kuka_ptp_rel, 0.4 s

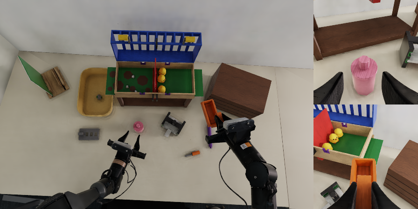R joints -4 69 -61 36 37 -39, 359 -233 316, 78 31 -55, 33 -94 -6, 16. L joints -54 103 -26 -44 -51 15, 310 74 101, 86 -27 -43, -30 -95 -1, 43. Camera 195 -3 1002, 28 -2 -96, 5 -100 3

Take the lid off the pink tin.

R: PTP_REL {A1 -2.91, A2 -1.76, A3 0.98, A4 -4.07, A5 2.79, A6 1.62}
R: GRIP(0.0)
L: GRIP(44.4)
